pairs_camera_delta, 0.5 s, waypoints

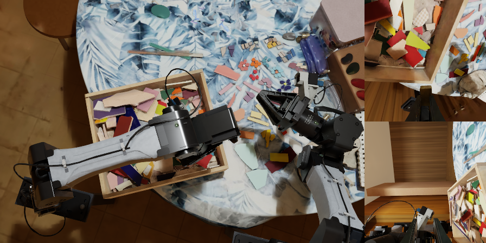R 188 -59 772, -83 -54 12, -2 24 97, 23. L 50 60 804, 23 16 96, 84 -53 -11, 11. Camera 984, 0 -23 -97

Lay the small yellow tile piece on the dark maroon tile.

R: position x=-3 y=+1 z=-1 rotation rx=+0.0 ry=-0.1 rz=-0.5 grip=+1 | L: position x=-26 y=-29 z=-44 rotation rx=+3.6 ry=+29.3 rz=+7.2 grip=-4
